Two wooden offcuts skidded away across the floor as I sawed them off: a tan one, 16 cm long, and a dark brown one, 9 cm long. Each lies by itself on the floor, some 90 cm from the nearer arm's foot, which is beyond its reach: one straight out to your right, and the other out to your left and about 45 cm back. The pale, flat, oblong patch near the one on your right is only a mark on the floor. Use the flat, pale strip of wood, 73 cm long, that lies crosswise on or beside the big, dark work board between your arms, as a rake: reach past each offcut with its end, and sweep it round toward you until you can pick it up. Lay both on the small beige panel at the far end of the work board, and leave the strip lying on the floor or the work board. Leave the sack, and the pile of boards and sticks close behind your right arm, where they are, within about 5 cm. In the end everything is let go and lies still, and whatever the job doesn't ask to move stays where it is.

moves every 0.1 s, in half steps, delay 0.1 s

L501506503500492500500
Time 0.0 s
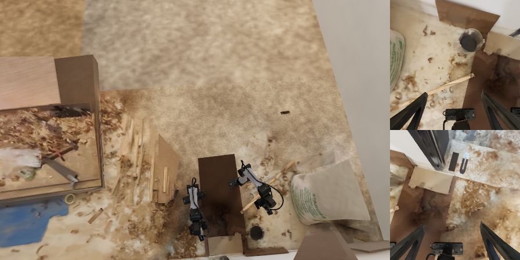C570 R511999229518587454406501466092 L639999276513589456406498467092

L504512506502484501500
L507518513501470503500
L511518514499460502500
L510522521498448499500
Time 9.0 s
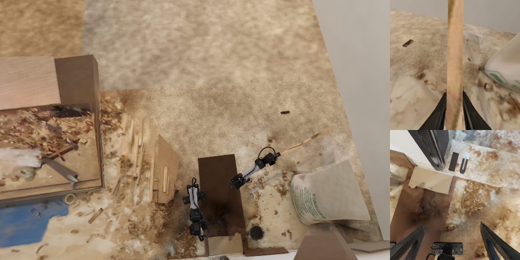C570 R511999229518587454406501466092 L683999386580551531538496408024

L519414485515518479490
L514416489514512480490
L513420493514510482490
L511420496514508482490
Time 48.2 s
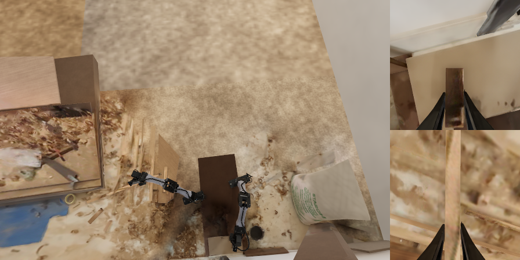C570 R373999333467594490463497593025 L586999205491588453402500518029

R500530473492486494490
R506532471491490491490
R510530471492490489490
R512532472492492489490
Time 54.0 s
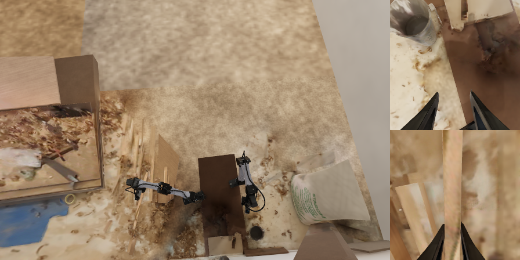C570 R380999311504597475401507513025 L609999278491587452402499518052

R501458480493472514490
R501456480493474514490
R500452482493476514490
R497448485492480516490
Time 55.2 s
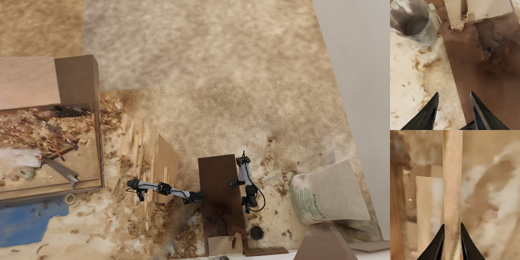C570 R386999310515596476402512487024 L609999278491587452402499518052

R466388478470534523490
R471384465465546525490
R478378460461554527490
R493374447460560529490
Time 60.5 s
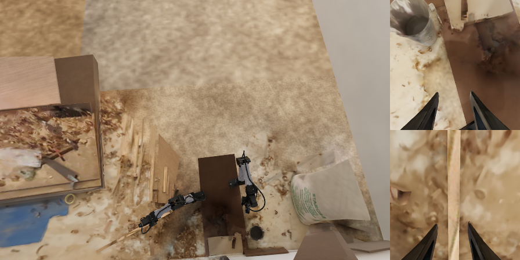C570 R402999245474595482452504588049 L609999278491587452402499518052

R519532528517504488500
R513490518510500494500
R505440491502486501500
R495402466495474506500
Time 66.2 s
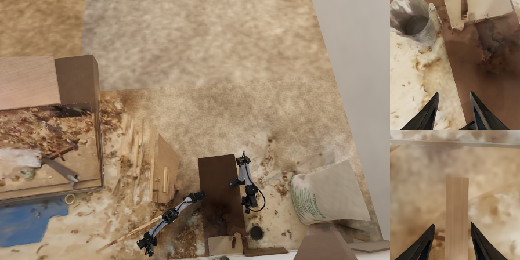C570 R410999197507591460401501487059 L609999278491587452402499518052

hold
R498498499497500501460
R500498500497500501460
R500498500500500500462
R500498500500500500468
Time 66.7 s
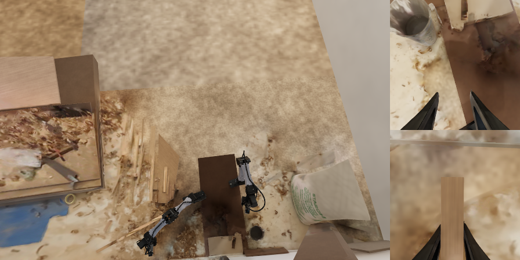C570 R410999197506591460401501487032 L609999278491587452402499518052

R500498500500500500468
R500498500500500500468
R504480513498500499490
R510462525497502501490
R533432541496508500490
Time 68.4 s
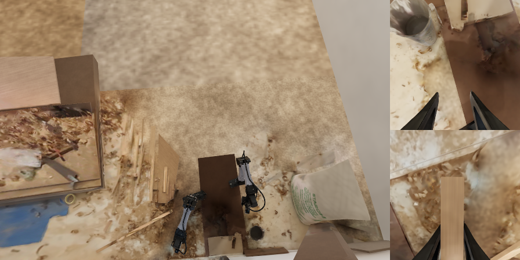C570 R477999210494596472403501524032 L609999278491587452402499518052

R622458506488554510490
R623460504487554509490
R623462504484556510490
R623460497479556510490
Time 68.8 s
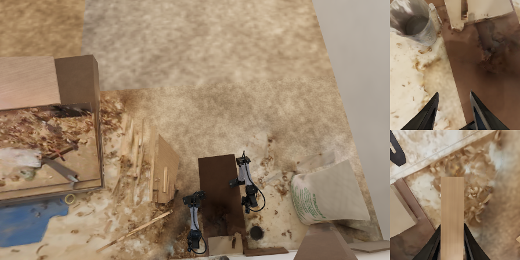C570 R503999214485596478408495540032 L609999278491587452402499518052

R627460484473556509490
R630468478472554506490
R633474478472554506490
R633480460471552503490
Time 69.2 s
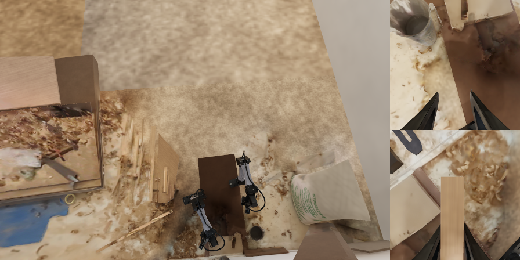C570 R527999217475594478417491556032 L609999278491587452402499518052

R635486443471550503490
R617494420473542500490
R602498406474536498490
R569494412479526498490
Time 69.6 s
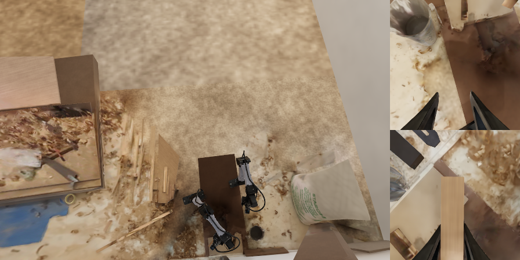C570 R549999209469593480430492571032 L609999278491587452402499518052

R550492424480518499490
R527484451482512500490
R515478467483506498490
R506474479485502499490
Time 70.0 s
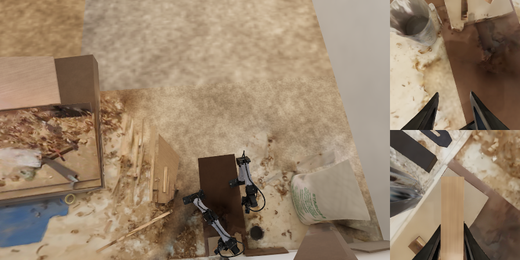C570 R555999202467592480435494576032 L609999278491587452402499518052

R505472480487500500490
R503472481488500501490
R504472479487500500490
R503478486488500501490
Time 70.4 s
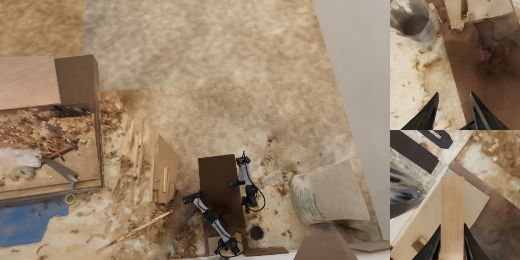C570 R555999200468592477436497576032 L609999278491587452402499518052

R502488492493500501490
R500490496
R502490496
R501492498
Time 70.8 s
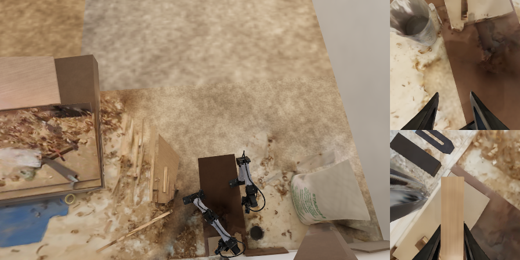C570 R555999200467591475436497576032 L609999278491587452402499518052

R501492498
R500494500
R500496500
R500496500
R500496500
R500496500
R500496500
R500496500
hold
R500496500
hold
R500518500
R499540502
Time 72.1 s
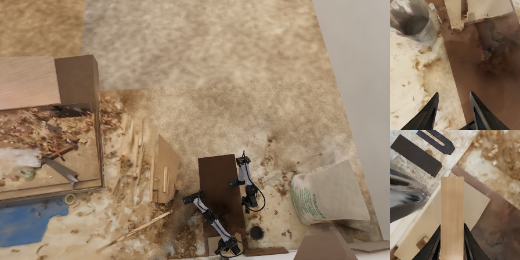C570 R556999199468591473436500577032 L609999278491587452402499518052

R492568507
R487586512506500505490
R486572513508500506490
R486552513508500506490
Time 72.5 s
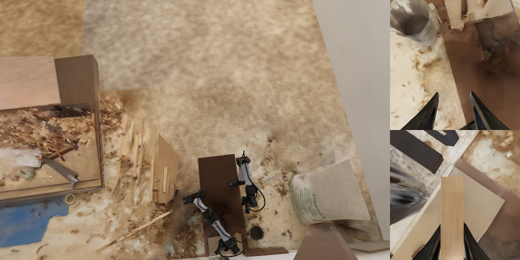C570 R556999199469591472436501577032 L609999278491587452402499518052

R490536511506500505490
R491530509506500505490
R491526509506500505490
R491524509506500505490
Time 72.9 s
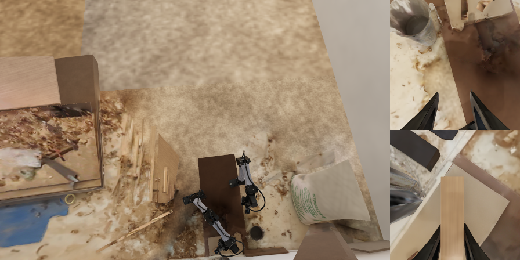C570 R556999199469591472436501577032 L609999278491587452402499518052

R491524509506500505490
R491524509506500505490
R491526509506500505490
R492522507506500505490
R493518505504500505490
R495516504
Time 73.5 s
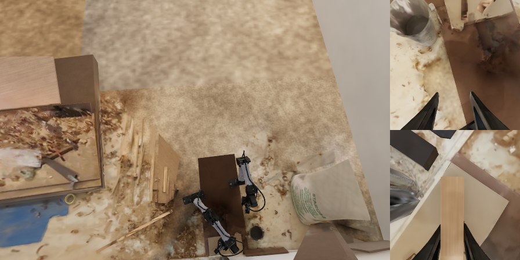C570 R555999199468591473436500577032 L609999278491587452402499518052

R495516504
R496514503
R497512501
R497508501
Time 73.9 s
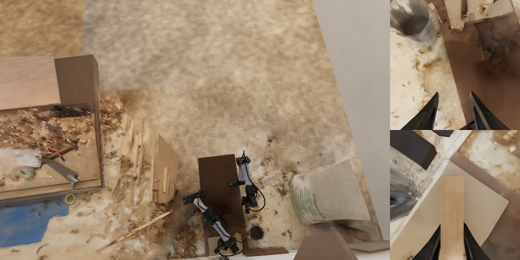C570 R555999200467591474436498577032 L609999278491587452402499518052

R498504499
hold
hold
R500498500500500500524
R500498500500500500524
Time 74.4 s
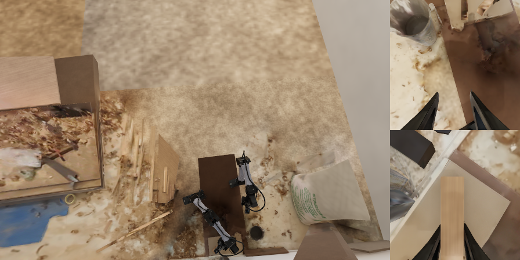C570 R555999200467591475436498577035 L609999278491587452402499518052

R500500500500500500520
hold
hold
hold
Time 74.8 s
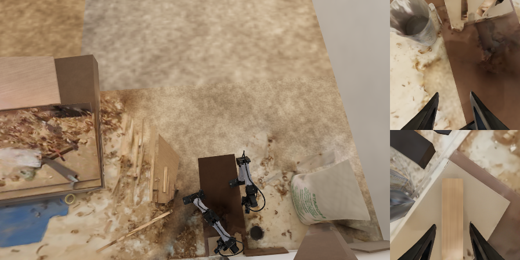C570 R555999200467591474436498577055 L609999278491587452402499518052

R502474501
R504450502
R495414506
R487390512492500494500
R449382539491500491500
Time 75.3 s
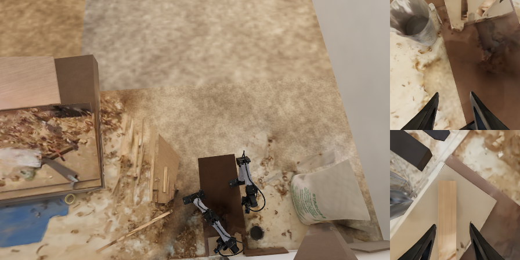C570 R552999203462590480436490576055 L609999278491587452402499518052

R420368556486500488500
R398378569488500489500
R390402567491500491500
R410432553494500495500
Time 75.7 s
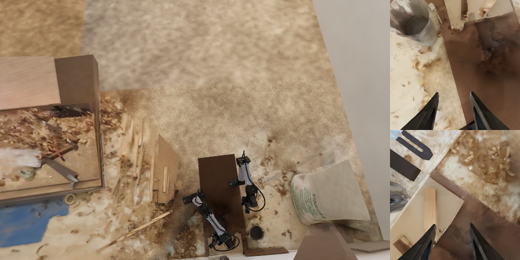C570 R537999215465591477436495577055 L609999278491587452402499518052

R434450543496498495500
R464468522496496495500
R481478511496498495500
R492482503496498495500
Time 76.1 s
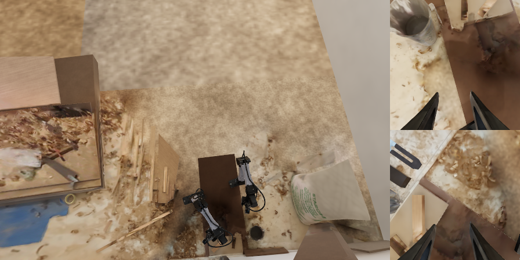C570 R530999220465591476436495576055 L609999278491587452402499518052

R493482501496500495500
R493482501496500495500
R494482499494500495500
R496484500496500495500
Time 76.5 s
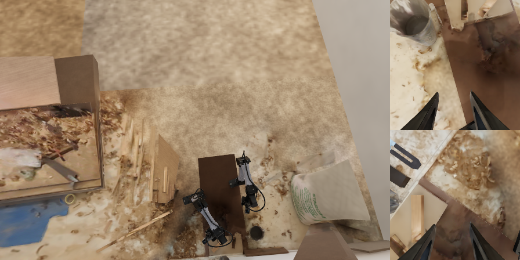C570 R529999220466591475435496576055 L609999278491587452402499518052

R497488501
R499496502
hold
hold
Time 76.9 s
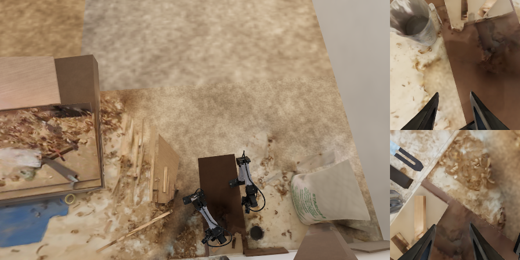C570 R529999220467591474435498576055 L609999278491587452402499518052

hold
hold
hold
hold
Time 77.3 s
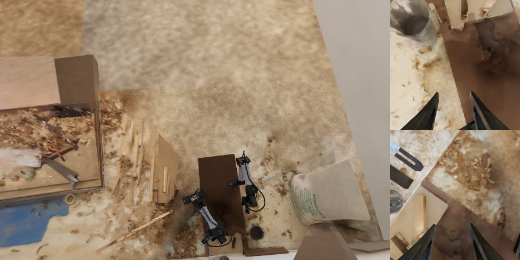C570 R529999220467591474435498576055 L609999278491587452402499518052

hold
hold
hold
hold
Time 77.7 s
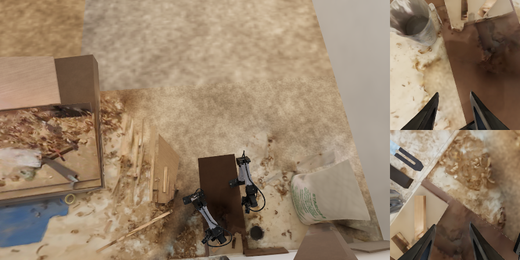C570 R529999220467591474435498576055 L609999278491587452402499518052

hold
hold
hold
hold
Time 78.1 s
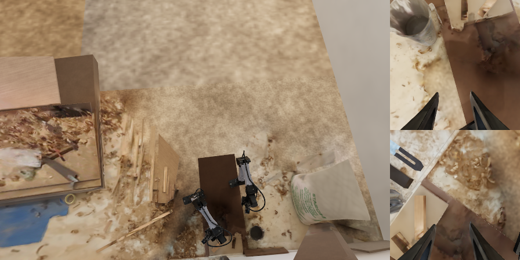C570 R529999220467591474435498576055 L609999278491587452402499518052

done
